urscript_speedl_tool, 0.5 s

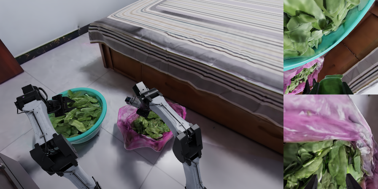R 8 711 502, -9 93 35, 42 -29 86, 41. L -365 610 474, 43 67 61, -21 -58 79, 31. Camera 890, 0 75 67, 100 0 0

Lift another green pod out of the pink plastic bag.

speedl(in_tool([-0.021, 0.011, 0.018, 0.05, -0.12, 0.10]), a=5) # right
rq_move(146) # right
speedl(in_tool([0.038, 0.010, -0.022, -0.04, 0.08, -0.10]), a=5) # left
rq_move(175) # left
